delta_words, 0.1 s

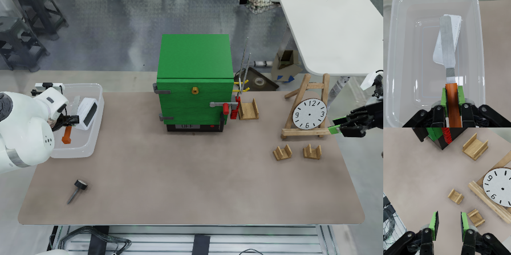R 422 605 406, -51 81 30, 66 14 74, 39. L -444 713 496, -5 87 49, 100 0 10, 18. Camera 867, -1 83 56, 100 1 0

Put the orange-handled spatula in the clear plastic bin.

R right 0 open 1 L left 33 down 8 away 19 tipaway 0 close 18
